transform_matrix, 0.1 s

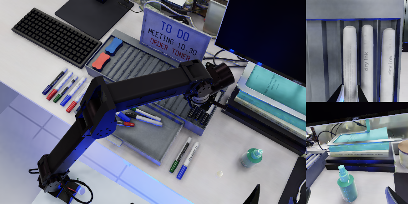R 241 -256 164, 98 19 -8, 18 -97 -17, 88. L 437 25 83, 33 -2 -94, -5 -100 0, 14. Camera 25 -26 867, 38 21 -90, 48 -88 0
right matrix: 0.106 0.178 0.978 0.241 -0.155 -0.969 0.193 -0.256 0.982 -0.172 -0.075 0.164; gripper: 0.088
left matrix: 0.944 -0.053 0.327 0.437 -0.049 -0.999 -0.018 0.025 0.327 0.001 -0.945 0.083; gripper: 0.014

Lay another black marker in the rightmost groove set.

right matrix: 0.105 0.178 0.978 0.241 -0.155 -0.969 0.193 -0.256 0.982 -0.172 -0.074 0.165
left matrix: 0.939 -0.049 0.340 0.439 -0.046 -0.999 -0.017 0.025 0.340 0.000 -0.940 0.077; gripper: 0.000
